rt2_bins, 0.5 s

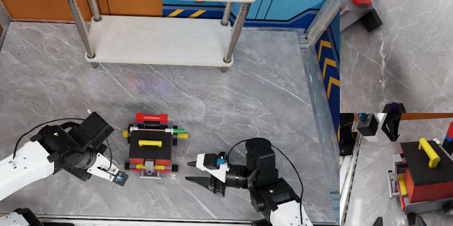R 158 -108 126, 17 92 -34, 98 -17 1, 35. L 192 154 87, 19 -5 -98, -85 48 -19, 9. Camera -43 -40 890, 43 -1 -90, 2 -100 2

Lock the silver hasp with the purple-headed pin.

0 128 128 128 128 128 128 160 106 108 165 73 118 177 255
